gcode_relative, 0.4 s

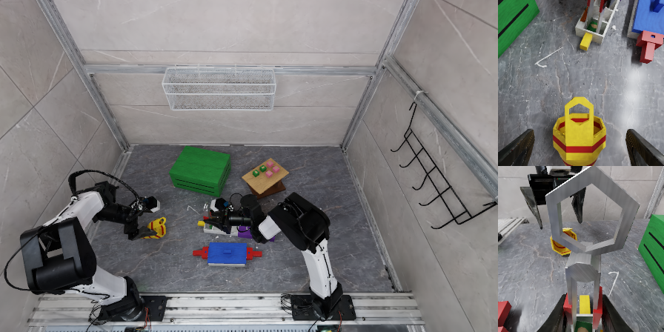R 286 86 83, 13 98 -17, 99 -13 1, 29. L 261 285 95, 17 -62 -77, -97 -26 0, 88. Camera -138 -54 877, 65 -1 -76, -1 -100 1

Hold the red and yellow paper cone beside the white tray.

T1 G91 G1 X-0.6 Y0.1 Z-0.1 A0.2 B-0.2 C-0.1 S39.9
T2 G91 G1 X-0.2 Y0.3 Z-0.2 A0.1 B0.1 C0.0 S88.5
